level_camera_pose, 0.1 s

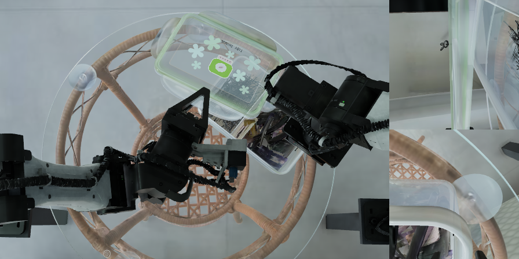R 192 804 139, -1 100 0, 79 0 -61, 27. L 10 749 208, 46 18 87, -8 98 -16, 11. Camera 854, -1 98 20, 100 1 0
R548701285499600500579500439027 L502687302546518587492598484011

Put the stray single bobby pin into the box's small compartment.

R549701285500600500579500439001 L502687302546518587492598484000
